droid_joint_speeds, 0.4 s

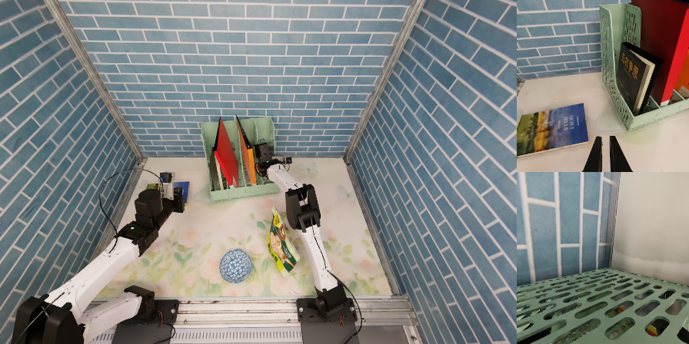R joints 22 148 128 -20 28 98, 647 -133 91, 79 -18 -58, -60 -9 -79, 91. L joints -16 61 38 2 -8 -3, 358 223 226, 92 -13 -36, -14 -99 0, 8. Camera -119 -56 899, 64 -2 -77, -1 -100 2

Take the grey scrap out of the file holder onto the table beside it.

[0.00, 0.13, 0.16, -0.12, 0.04, 0.01, 0.00, 0.00, 0.00, 0.00, 0.00, 0.00, 0.00, 0.91]
